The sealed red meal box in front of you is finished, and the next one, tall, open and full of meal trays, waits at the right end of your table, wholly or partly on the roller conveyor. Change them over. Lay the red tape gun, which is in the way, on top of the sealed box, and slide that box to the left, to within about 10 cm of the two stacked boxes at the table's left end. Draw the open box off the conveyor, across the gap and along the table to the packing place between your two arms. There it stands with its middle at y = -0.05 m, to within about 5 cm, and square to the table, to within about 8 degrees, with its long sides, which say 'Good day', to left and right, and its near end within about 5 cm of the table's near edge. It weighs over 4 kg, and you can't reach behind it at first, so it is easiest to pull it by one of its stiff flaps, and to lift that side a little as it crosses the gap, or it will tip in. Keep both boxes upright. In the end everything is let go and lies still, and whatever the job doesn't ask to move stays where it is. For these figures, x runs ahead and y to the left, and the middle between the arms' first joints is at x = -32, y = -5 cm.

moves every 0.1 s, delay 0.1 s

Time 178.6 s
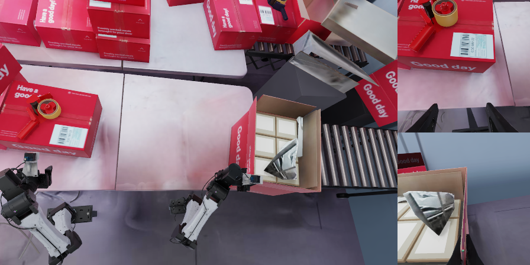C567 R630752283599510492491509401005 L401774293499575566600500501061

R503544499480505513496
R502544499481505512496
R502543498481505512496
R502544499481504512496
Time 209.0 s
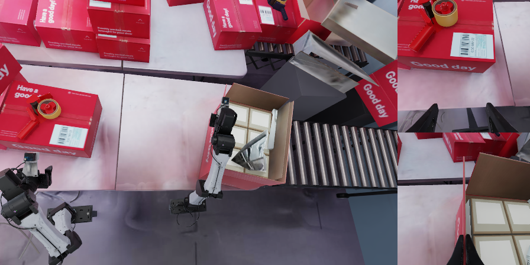C567 R586749363527558577596479482005 L401774293499575566600500501061

R433499530507478510497
R430499529507477510497
R434499529507477510497
R430499527506476510497
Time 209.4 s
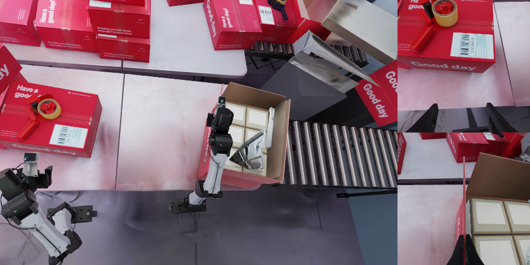C567 R582749363525558577597479484005 L401774293499575566600500501061

R432499527506477510497
R428499526506475510497
R431499526506476510497
R427499525506475510497
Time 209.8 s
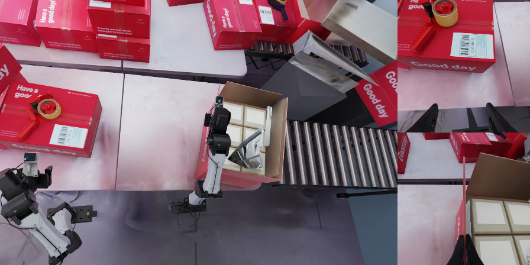C567 R579749363524559578597480486005 L401774293499575566600500501061

R430499525506475510497
R426499524506474510497
R429499524506475510497
R431499524506475510497
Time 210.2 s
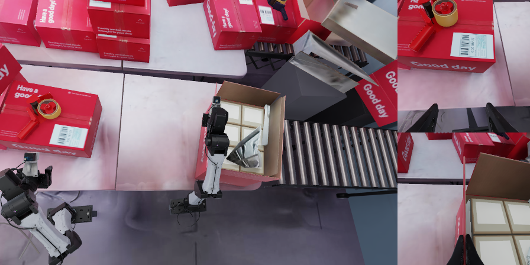C567 R576749363522559578597480488005 L401774293499575566600500501061

R427499523506474510497
R430499523506475510497
R424499522506473510497
R427499522506474510497
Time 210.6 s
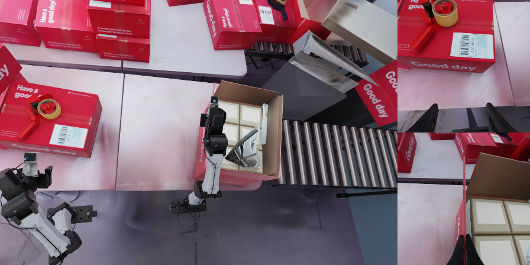C567 R574749363521559578597480490005 L401774293499575566600500501061

R429499522506474510497
R425499520506473510497
R427499520506474510497
R429499521506474510497
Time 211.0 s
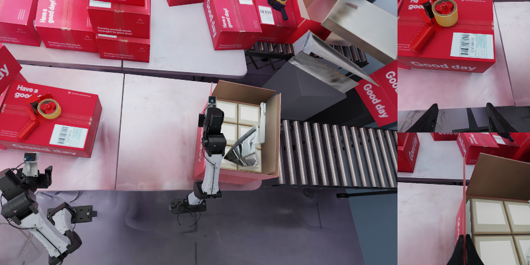C567 R571749363519558579598480491005 L401774293499575566600500501061

R425499519505473510497
R428499519505474510497
R430499519505474510497
R426499518505473510497
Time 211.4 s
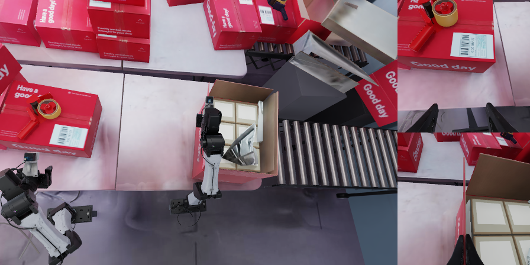C567 R568749363517558579598480494005 L401774293499575566600500501061

R428499518505474510497
R430499519505474510497
R424500517505473510497
R427499517505473510497
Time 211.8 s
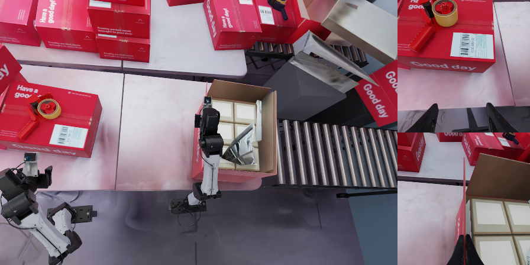C567 R566749363516558580598480495005 L401774293499575566600500501061

R429500518505474510497
R425500516505473510497
R427500516505473510497
R429500517505474510497
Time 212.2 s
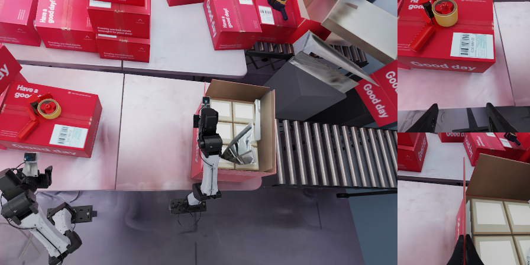C567 R564749362515558580598480496005 L401774293499575566600500501061

R426500516505473510497
R427500516505473510497
R429500516504474510497
R427500515504473510497
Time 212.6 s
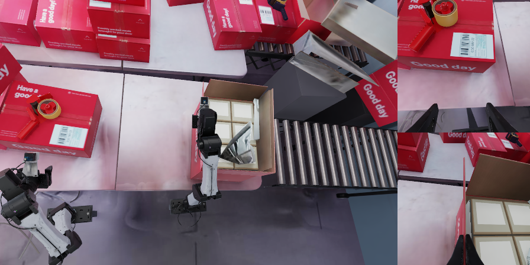C567 R563748362514558580598480498004 L401774293499575566600500501061

R429500515504474510497
R428500515504473510497
R426499514504473511497
R428500514504473511497
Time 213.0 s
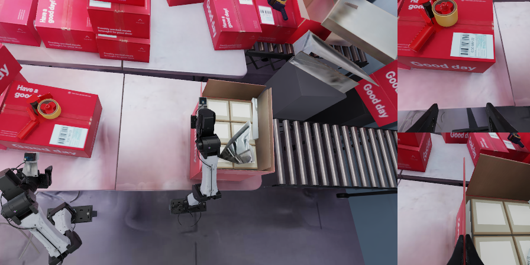C567 R561748362513558581598480499005 L401774293499575566600500501061

R429500515504474510497
R428500514504473511497
R429499514504473511497
R427500514504473511497
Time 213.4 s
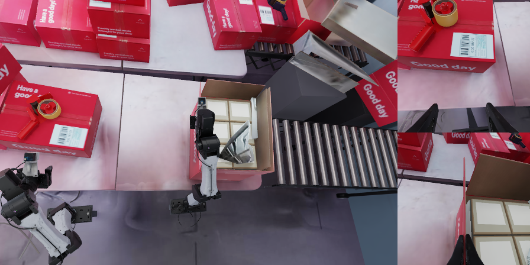C567 R560748361512558581598480500005 L401774293499575566600500501061

R427499514504473511497
R427499514504473511497
R428499514504473511497
R427499514504473511497
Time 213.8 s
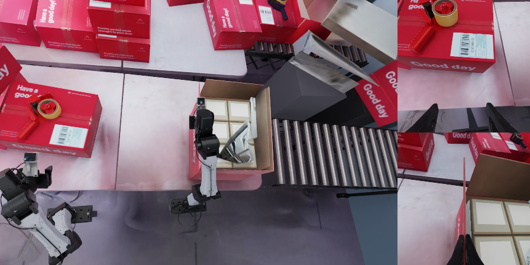C567 R559748361511558581598480501005 L401774293499575566600500501061

R428499514504473511497
R428499514504473511497
R429499514504473511497
R428499514504473511497
R428499514504473511497
R428499514504473511497
R428500514504473511497
R429499514504473511497
R429500514504473511497
R429499514504473511497
R428500514504473511497
R428500514504473511497
R428499514504473511497
R500500500500500500497
hold
R497500501
R496500501
R496500501
R496500501
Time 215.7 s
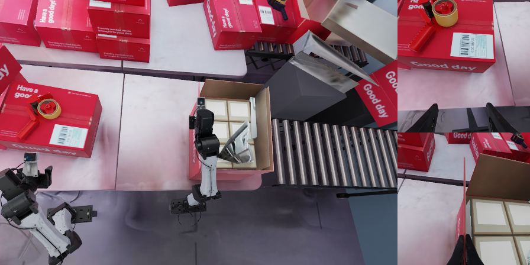C567 R559748361510558581598480501005 L401774293499575566600500501061

R496500501
R484499501501494502497
R471497501501490504497
R458496501502485506497
R444494500503481508497
R432492501504477510497
R418491500504472512497
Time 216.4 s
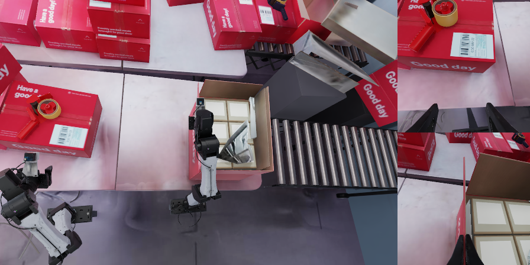C567 R558748360510559580598480502005 L401774293499575566600500501061

R422491501504473512497
R429491504505475512497
R423489507506472514497
R429489510506474514497
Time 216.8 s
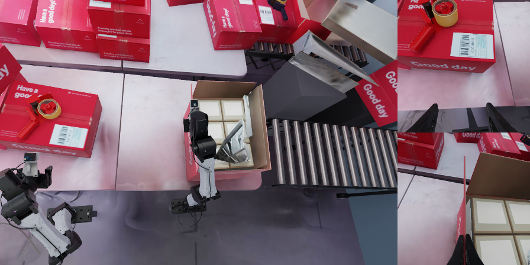C567 R552748357505560580598481508005 L401774293499575566600500501061

R415488509507469516497
R416487509507470516497
R418488510507470516497
R423488511507471515497
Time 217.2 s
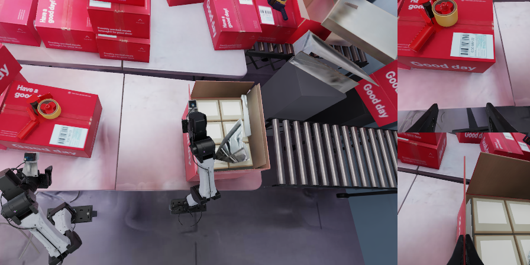C567 R549748356503560580598482510004 L401774293499575566600500501061

R428488512507473515497
R429487513507473515497
R429488513507473515497
R429487513507473515497
R429488513507473515497
R429487513507473515497
R429487513507473515497
R429487513507473515497
R429487513507473515497
R429487513507473515497
R500500500500500500497
hold
R496500501
R496500501
R500488504506501501497
R504475508512503501497
R508463512517506502497
R512451515523508502497
R511452515523507503497
R510452515523507502497
R509452515522507502497
R509452515523507502497
R509452515523507502497
R509452515523507502497
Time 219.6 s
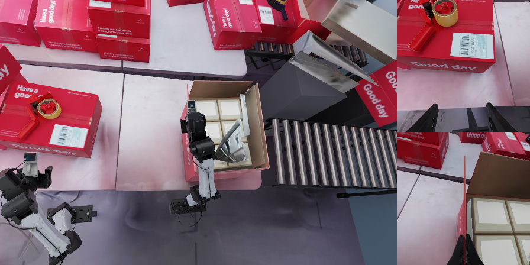C567 R548748356502560580598482511004 L401774293499575566600500501061

R510452515523507502497
R510452515523507502497
R509452515523507502497
R509452515523507502497
R509452515523507502497
R510452515523507502497
R509452515523507502497
R509452515523507502497
R509452515523507502497
R510452515523507502497
R510452515523507502497
R509453515522507502497
R509453515522507502497
R509453515522507502497
R509452515522507502497
R509453515522507502497
R509453515522506502497
R508454515522506502497
R508454515522506502497
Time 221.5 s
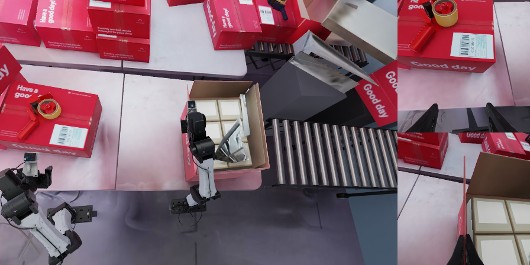C567 R548748356502560580598482511004 L401774293499575566600500501061

R508454515522506502497
R508454515522506502497
R508454515522506502497
R508454515522506502497
R508454515522506502497
R507454515522506502497
R507455515522506503497
R507455515522506503497
R506455515522506503497
R506456515521506503497
R506455515522506503497
R506455515522506503497
R496460513520502504497
R487464511518499505497
R476469509517496506497
R465473506515493507497
R455476504513489509497
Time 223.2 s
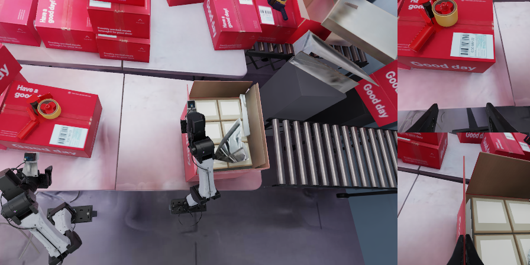C567 R548748356503560580598481510004 L401774293499575566600500501061

R445480501511485511497
R435484498510481513497
R428487497508477515497
R422492496506474516496
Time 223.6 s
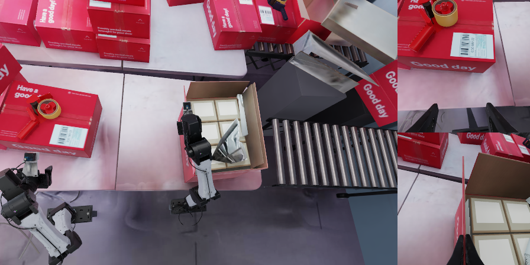C567 R544748354503559580597478512005 L401774293499575566600500501061

R416496496504472517497
R423495500504475516497
R424496501503475516497
R423496501503476516497
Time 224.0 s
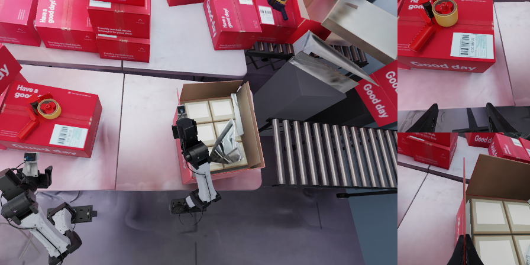C567 R538748350498559581596480518004 L401774293499575566600500501061

R500500500500500500497
R500500500500500500497
R503500503
R500500503
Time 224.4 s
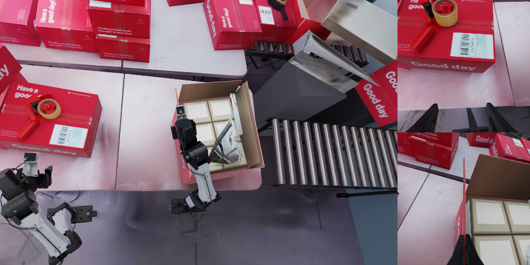C567 R537748350497559581596480518004 L401774293499575566600500501061

R491501501500496503497
R481501500500493504497
R470502499500490506497
R460502497500488508497
R449502496500485509497
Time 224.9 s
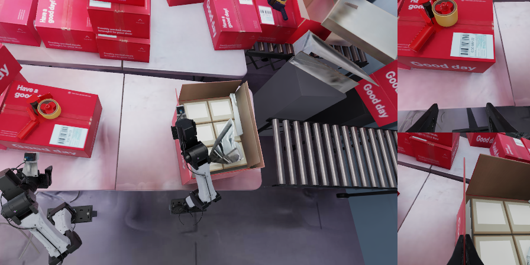C567 R537748349497559581596480519004 L401774293499575566600500501061

R439502495501482511497
R430502493501479513497
R421503493500476516497
R427503496500477516497
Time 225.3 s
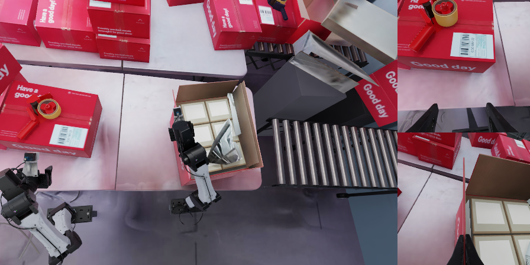C567 R534748347495559581596479521004 L401774293499575566600500501061

R428503498500478515497
R428503498500479515497
R424503497499478515497
R427503498499479515497
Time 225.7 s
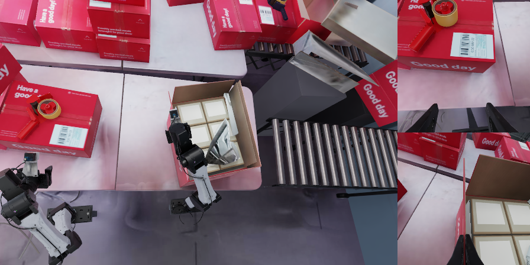C567 R531748345493559581595480523004 L401774293499575566600500501061

R426503498499479515497
R425503498499479514497
R423503497499478514497
R425503499499479514497
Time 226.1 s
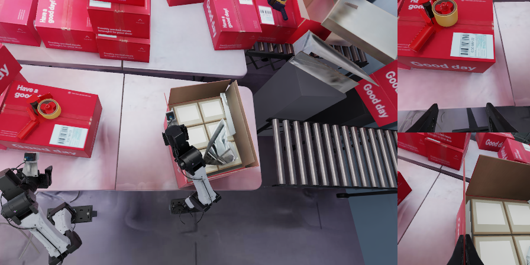C567 R527748342490559580594480526004 L401774293499575566600500501061

R424503499499479515497
R423503499498479514497
R426503500498479514497
R423503499498479514497
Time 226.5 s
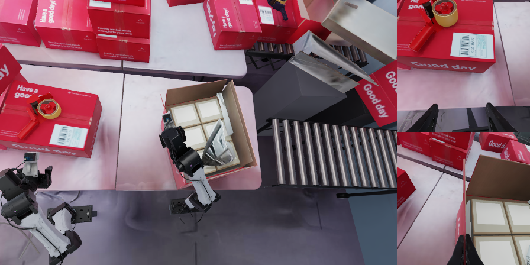C567 R524748340488559580594480528004 L401774293499575566600500501061

R426504501499479514497
R424503499499479514497
R425504501499479514497
R427503502499480514497
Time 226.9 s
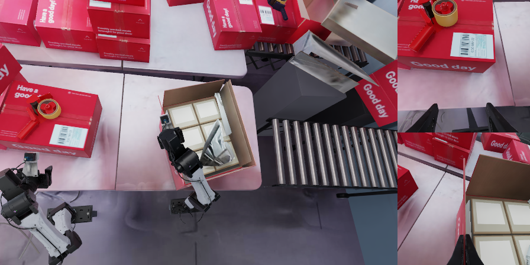C567 R522748339487559580593480530004 L401774293499575566600500501061

R425504500499479514497
R426504501499479514497
R427504501498479514497
R424504499498479514497
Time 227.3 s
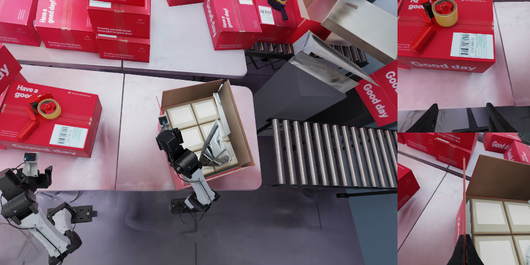C567 R521748338486559580593480531004 L401774293499575566600500501061

R425504499498479514497
R425503500498479514497
R427504501498480514497
R425504499498479514497
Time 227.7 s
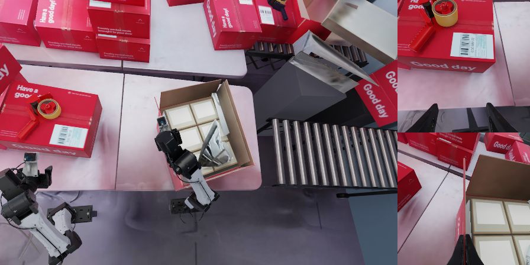C567 R519748337486559579593480532004 L401774293499575566600500501061

R425504499498479514497
R426504500498479514497
R427504501498479514497
R424504498498478514497
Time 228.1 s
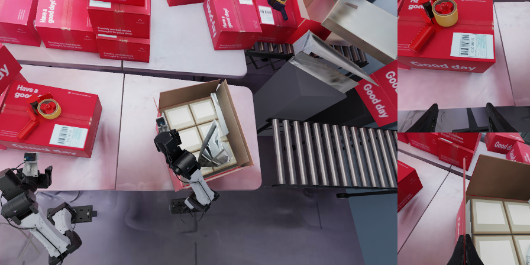C567 R518748336485559579592480533004 L401774293499575566600500501061

R424504498498478514497
R425504498498479514497
R425504499498479514497
R427504500498479514497
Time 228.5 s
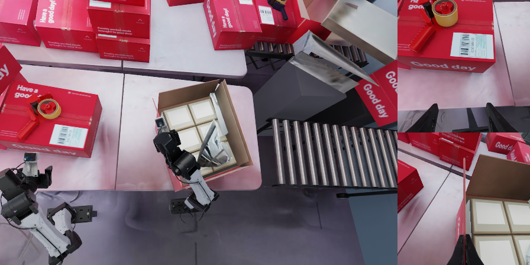C567 R518748335484559579592480533004 L401774293499575566600500501061

R423504497498478515497
R423504497498478515497
R423504497498478514497
R424504498498478514497
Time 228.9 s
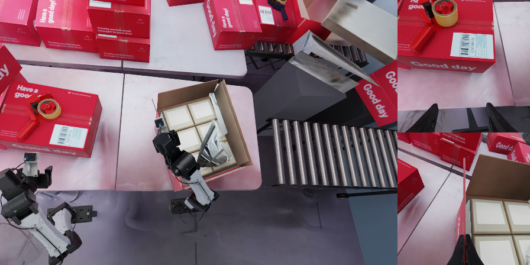C567 R517748335484559579592480534004 L401774293499575566600500501061

R426504499498479514497
R426504499498479514497
R426504499498479514497
R426504499498479514497
R426504499498479514497
R426504499498479514497
R426504499498479514497
R426504499498479514497
R426504499498479514497
R426504499498479514497
R500500500500500500497
hold
R500501502
R499501502
R499512500495498497497
R499521498492497494497
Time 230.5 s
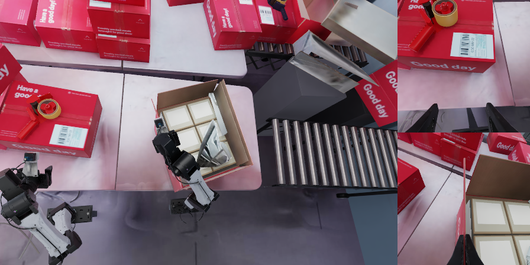C567 R517748335483559579592480534004 L401774293499575566600500501061

R499528496489497492497
R499528496489497491497
R500533495487497490497
R500538495486497488497
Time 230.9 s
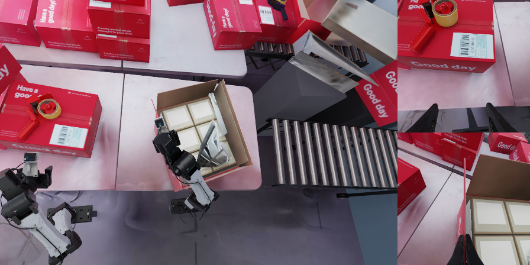C567 R517748335483560578592481535004 L401774293499575566600500501061

R501541494485497487497
R501544493483497486497
R501547493482497485497
R502550492481497484497
R502552492480497483497
R502554491479497482497
R502554491479497482497
R502554491479497483497
R502554491479497483497
R502554491479497482497
R502554491479497482497
R502554491479497483497
R502554491479497483497
R502554491479497482497
R502554492479497482497
R502554491479497483497
R502554491479497483497
R502554491479497483497
R502554491479497482497
R502554491479497482497
R502553491480497483497
R502553491480497483497
R503553491480497483497
R502554491480497483497
R502554491480497483497
R502554491480497483497
R502554491480497483497
R502553491480497483497
R503553491480497483497
R503552491480497483497
R503552491480497483497
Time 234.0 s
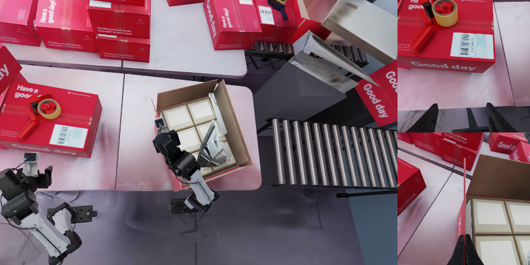C567 R517748335482560578592481535004 L401774293499575566600500501061

R503552491480497483497
R503552491480497483497
R503552491480497483497
R504551491480497483497
R504552491480497483497
R504551491480497483497
R504551491480497483497
R506537492486499487497
R508523492491501491497
R508524492491501491537
R507525492490500491537
R508526492490500490524
R508529491489500489500
R509530490488500489500
